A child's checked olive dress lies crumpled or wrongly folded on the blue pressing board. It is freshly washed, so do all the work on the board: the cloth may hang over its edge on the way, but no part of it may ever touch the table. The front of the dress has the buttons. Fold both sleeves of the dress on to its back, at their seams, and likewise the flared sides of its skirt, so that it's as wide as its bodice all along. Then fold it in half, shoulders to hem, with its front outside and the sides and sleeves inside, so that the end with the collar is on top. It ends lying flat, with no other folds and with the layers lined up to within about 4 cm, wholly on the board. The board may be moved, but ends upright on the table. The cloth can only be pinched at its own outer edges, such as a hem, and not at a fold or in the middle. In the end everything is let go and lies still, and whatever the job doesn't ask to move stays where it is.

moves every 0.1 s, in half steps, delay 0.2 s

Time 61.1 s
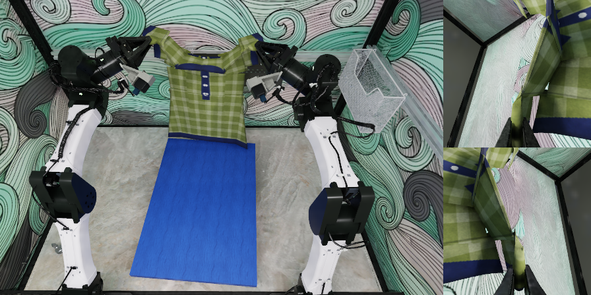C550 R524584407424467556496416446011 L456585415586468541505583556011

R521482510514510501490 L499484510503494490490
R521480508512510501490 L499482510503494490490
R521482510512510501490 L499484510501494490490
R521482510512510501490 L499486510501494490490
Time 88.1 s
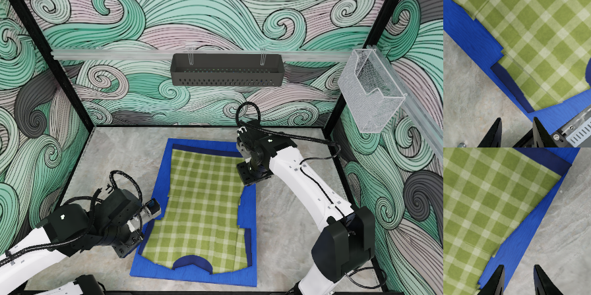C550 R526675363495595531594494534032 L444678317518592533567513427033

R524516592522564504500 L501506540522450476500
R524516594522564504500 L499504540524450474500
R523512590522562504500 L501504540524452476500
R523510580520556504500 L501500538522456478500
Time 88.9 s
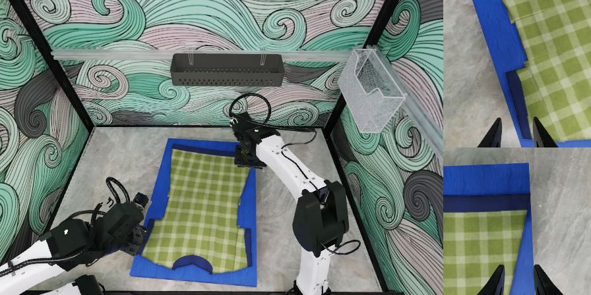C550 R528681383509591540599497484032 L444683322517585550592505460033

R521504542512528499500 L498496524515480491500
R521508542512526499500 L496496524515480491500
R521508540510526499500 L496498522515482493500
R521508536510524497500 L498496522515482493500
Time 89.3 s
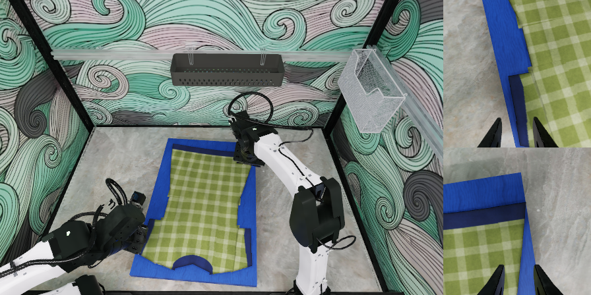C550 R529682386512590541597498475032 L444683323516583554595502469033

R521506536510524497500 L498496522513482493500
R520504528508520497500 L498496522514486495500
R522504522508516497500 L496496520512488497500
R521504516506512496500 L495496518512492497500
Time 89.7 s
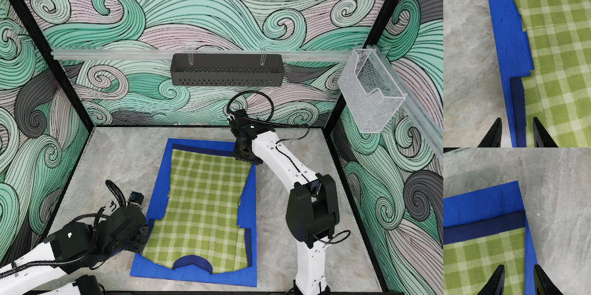C550 R529683389515589542595500468032 L444683324515581556597500474033

R521504514506510496500 L495496516512494499500
R521504514506510496500 L495496516512494499500
R519504514506510496500 L497496514510494499500
R517504513504508496500 L499494510506496500500
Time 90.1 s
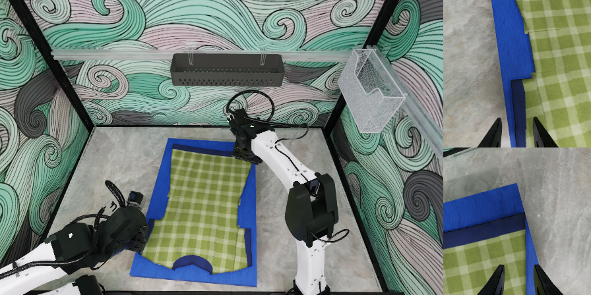C550 R529683390515589543594500466032 L444684325515580558597499476033

R511506509502504496500 L500496506
R504506506
R500504504
hold
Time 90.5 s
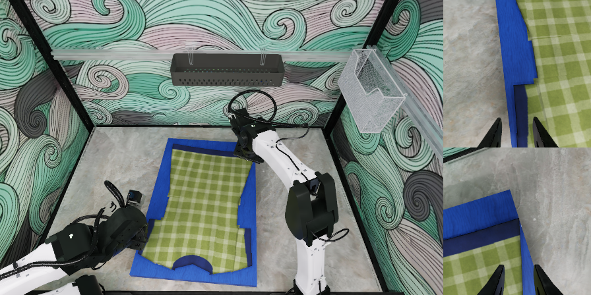C550 R532683391519588544593499462032 L444683327514578561598500478033

hold
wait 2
R496500502500494500500 L503500492500490500500
R495502506500490500500 L507498485500478500500
R494528504500490502500 L505522486500478500500
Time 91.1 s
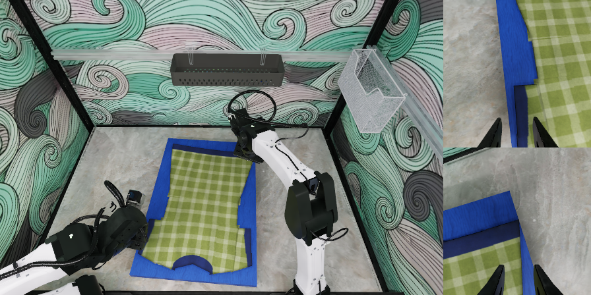C550 R532683392519588544592499462032 L444683327514578562598500479033

R496554502500492502500 L496544496500482500500
R496572498498494502500 L486560501502486500500
R494566498500494502500 L488564503502492500500
R491546507504494504500 L498548506504494496500
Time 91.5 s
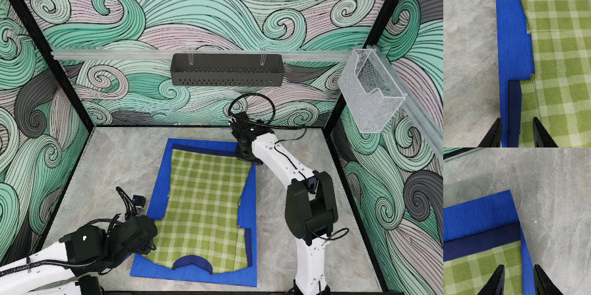C550 R532689392519588544593498463032 L446688324509579561599501485033

R491542507502494504500 L505538508504496496500
R490526505502494504500 L505520508504498496500
R492520501 L500512506
R494520495496496502467 L496510500500498500466
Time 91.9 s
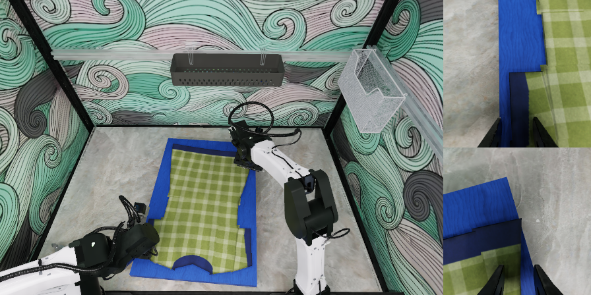C550 R532695393519587545593499464032 L445696324508578562599500487033

R495520492494496500467 L494512498498500504466
R497522488492496501487 L492514497496500504486
R497522488492496501489 L492514495496500504489
R497520488492496501489 L492512495496500504489
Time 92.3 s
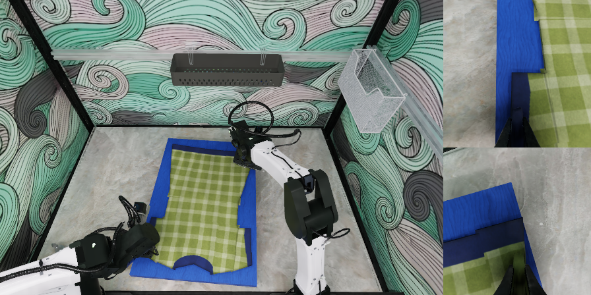C550 R532695394518586547593500464011 L446696325509577564599498488011

R497520488492496501489 L492512495496500506489
R493492489505494508490 L496484494494500496490
R491466491515492513490 L502454494493500487490
R485446491522488524490 L509436493492502473490
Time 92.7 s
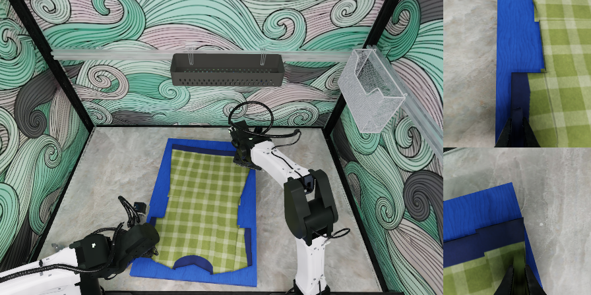C550 R531695394518586548594500465011 L446696325509576564599498488011

R482428497525486534490 L522422494493502458490
R476412506530486544490 L528420496494504450490
R473394516536486547490 L532424493494506450490
R463386519538486551490 L540424493494506448490
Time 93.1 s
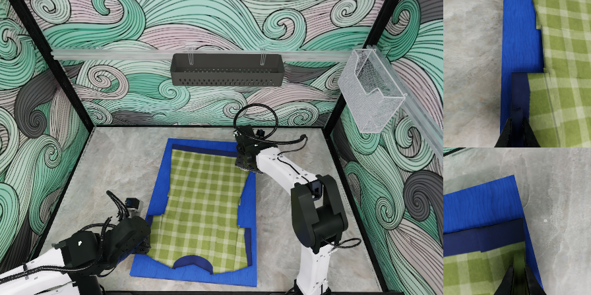C550 R531695391508585552594511468011 L445689325516577561599486491011

R455386520536484553490 L548422494496508446490
R449390518535484555490 L554422494495506442490
R447392516533486558490 L558416495497506438490
R447392514531486558490 L564408499501504436490
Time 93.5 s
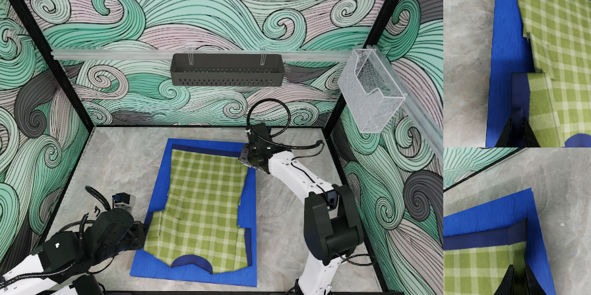C550 R528686392487579561591534476011 L447682324532575558593465493011

R447386514531488560490 L564400501503504434490
R457398512528490546490 L554412502506504447490
R471412508525494532490 L541424505507504459490
R480424506520496520490 L531436506508504471490
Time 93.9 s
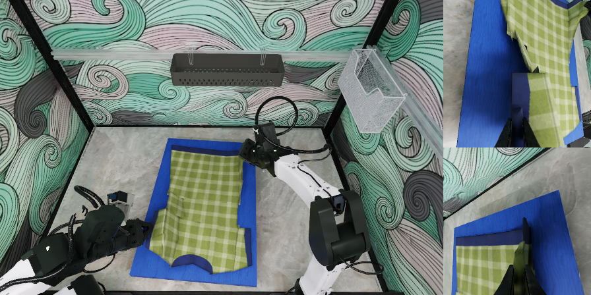C550 R523680394468569565581555482011 L453677322548569555583445496011

R486430503517498515490 L525442508510504477490
R490434503517498511490 L521444508510502479490
R492434503517498511490 L519444509513502481490
R494440504515498509490 L517450507511502485490
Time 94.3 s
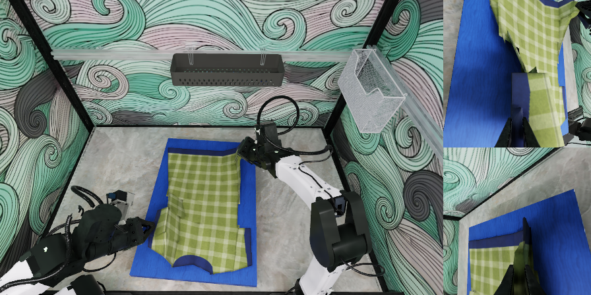C550 R520678395462564566577562484011 L455675322553566554579439497011

R496458504510500505490 L510468505507502489490
R498480504506500502490 L506488502
R500492506
R500494504 L498504500
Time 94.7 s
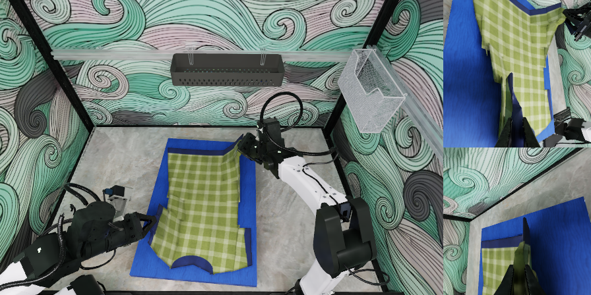C550 R519671394459559570575565489011 L457668323558559557574433493011

R500494504 L498504500
R500496504 L498504500
L498506498
L498504498
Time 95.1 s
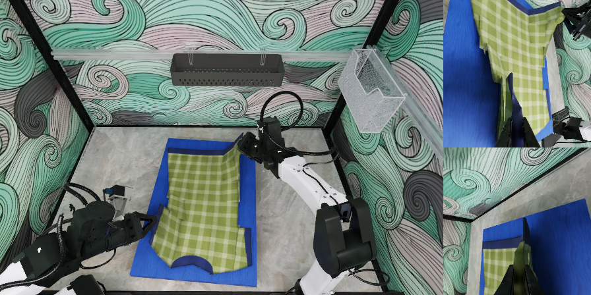C550 R519670395459558570575566490011 L457668323559558556574433493011

R502506500 L498504498
R502506500 L498504498
R502506500 L498504498
R500506500 L500504498
R500506500 L500504498
R500506500 L500504498
R498512500497500484490 L500512498501500518490
R498518500493500468490 L502518498503500534490
R498524500490502457490 L502520502506500546490
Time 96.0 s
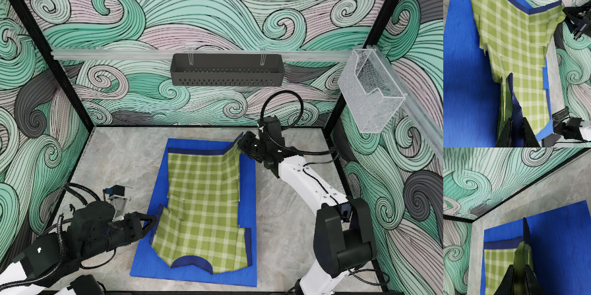C550 R519669395459558571575566490011 L457668323558558556574433493011

R494538496486502447490 L497518508508496552490
R497556490481502443490 L487520513512492555490
R505562490479504439490 L483520511513492557490
R511570489479506439490 L481528514515492557490
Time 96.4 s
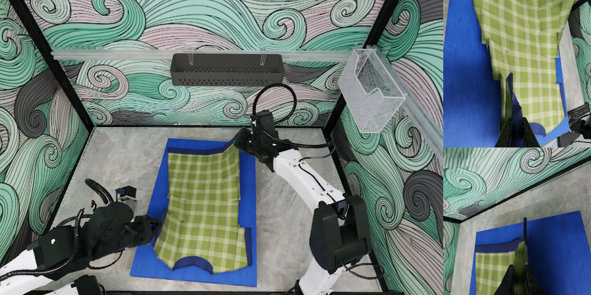C550 R518667397469563571585553491011 L460671322548569554585448490011

R511574487481508437490 L479536514515492557490
R513580485481508437490 L479542512515492557490
R513580487481508437490 L481540512515492557490
R511570489483508437490 L485530511514492555490
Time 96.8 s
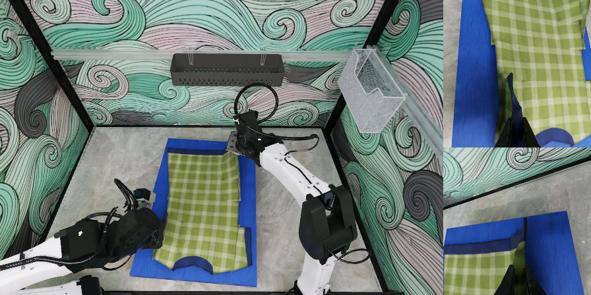C550 R517673397487572568595529487011 L460677322528578556596474487011

R509558489485506437490 L487518511516492553490
R505546488485504437490 L491510511516492553490
R505540488485504435490 L491508509516494555490
R507540487485504435490 L491508509517494557490
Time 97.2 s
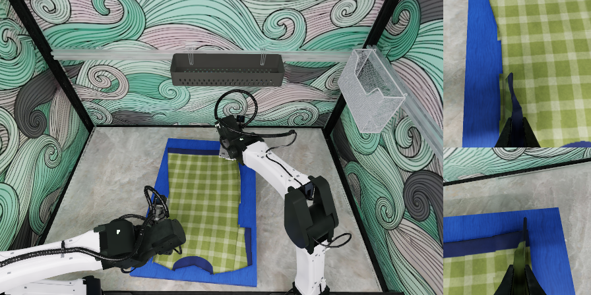C550 R516681397508576564599502485011 L461684322507581558599502486011

R509542483485504433490 L487510507517494559490
R512544479483504433490 L484510505515494559490
R512540479482504431490 L484510503513496561490
R513536481482504431490 L484512501513496559490
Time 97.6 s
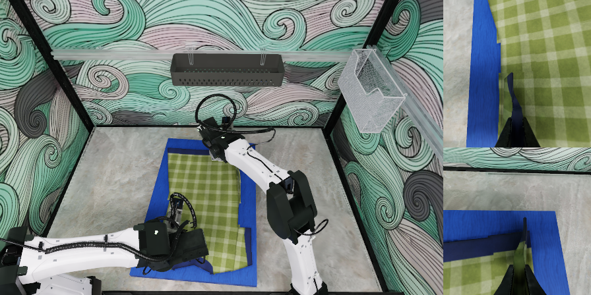C550 R513684399527574562596477485011 L465686323487577563596526487011

R512536479482502431490 L486512499513496561490
R518530476484502445523 L482506499510496545523
R522522474485502459523 L480500500506496530523
R524514476488502471518 L476492500505498516519
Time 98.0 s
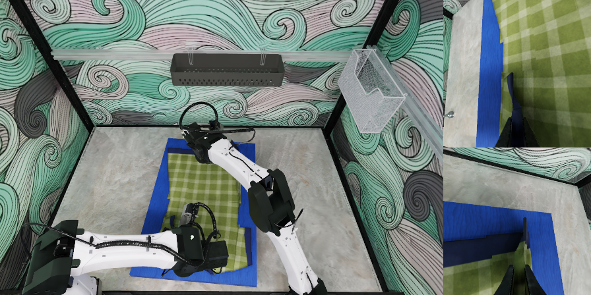C550 R510687399545567559587454486013 L466689323468568566585551489013

R521508482492502479500 L478488500505498514500
R517514483492502481500 L478488500505500514500
R515516485493502483500 L480488500505500514500
R511518485493500485500 L482490501505502514500
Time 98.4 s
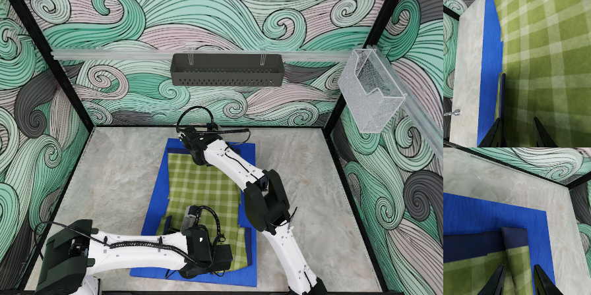C550 R512688398551564557583446487032 L466690323464566566583555491033

R501480490498500498500 L490456501508502495500
R494438495501500512500 L498424502512502479500
R493404493506500522500 L503398508513500463500
R495394488508500529500 L505382514514500455500
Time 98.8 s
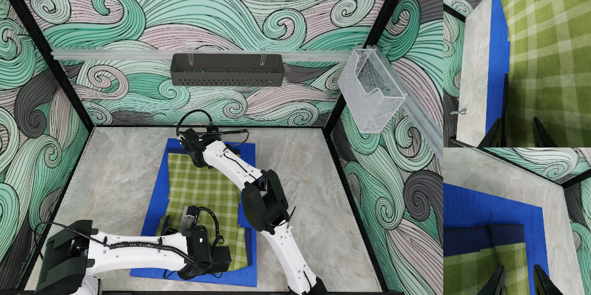C550 R513687397555563556580441488032 L464688323462564567582557492033

R511418461502498530500 L491404535507496461500
R525422440503496532500 L478430554500494470500
R534430423507496536500 L468462575492490481500
R532440423513494537500 L472480580487494485500
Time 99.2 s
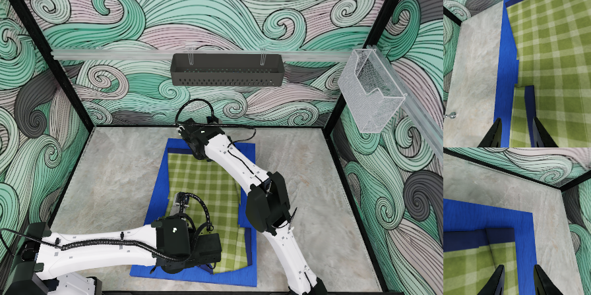C550 R513677395550565557584446488032 L464672325476567570593538496033

R527458432515494537500 L482492576483498485500
R519474436513494535500 L492498577481500484500
R511482437511494535500 L498498580482502481500
R508486431511492535500 L501500584482504479500
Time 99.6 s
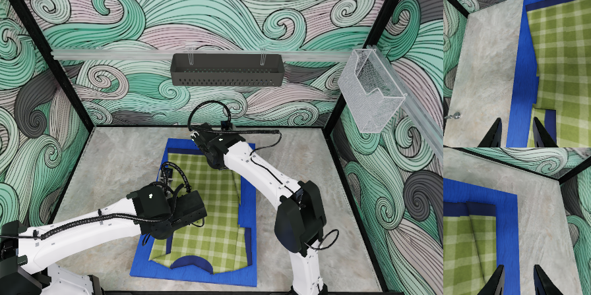C550 R522670380543569558588454489032 L455669338471571564594534504033

R498482452511494531500 L513504559487508483500
R494482448511494531500 L519510565489508483500
R491486443511494531500 L522510574489508483500
R500498422507494532500 L518508593490504479500
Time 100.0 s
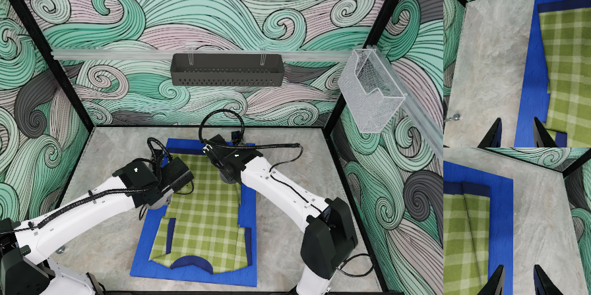C550 R526670370536571561592461491032 L450668348471578556595530507033

R495490442506496530500 L518504575494506480500
R493488444507496532500 L522504572496508478500
R493496436505496532500 L525504580496508478500
R495506416502494530500 L524506598496506476500
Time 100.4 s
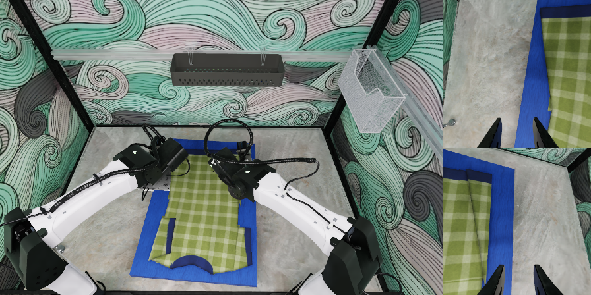C550 R528670360529572563595468493032 L448670359473582550596527508033

R493498438504496528500 L521506581498504480500
R493500438502498528500 L524510576498508480500
R493514432500498526500 L529512582500508478500
R491524414496496526500 L532514600502506476500
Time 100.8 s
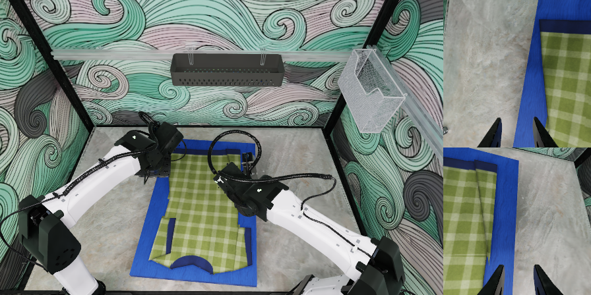C550 R528670350521573565597476495032 L447672369476586546597522509033

R489526409496498528500 L531524608504504476500
R487526411496500528500 L535528606506506475500
R487532417494500527500 L538524599508508475500
R493526440494504523500 L535512579510508477500
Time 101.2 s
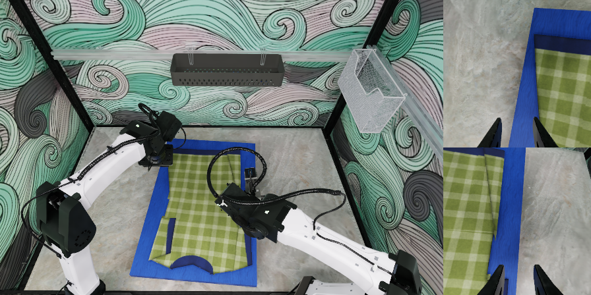C550 R527673337513574566599483499032 L449676381481588543598516511033

R496522450496506520500 L534508573510508479500
R496520454496506520500 L532504568511508481500
R496520454495504518500 L532506570513508483500
R499516462497504516500 L527508562511508483500
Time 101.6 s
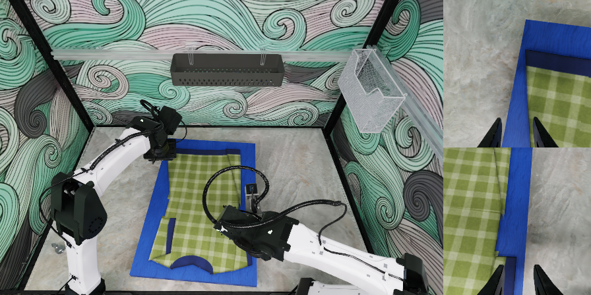C550 R525677328508576565599489501032 L451680390486589543599510511033

R499512468497504516500 L524506554511508485500
R502512474497504514500 L522500552511508485500
R504510478497504512500 L522498550511506487500
R502510478497504510500 L522498548511506487500
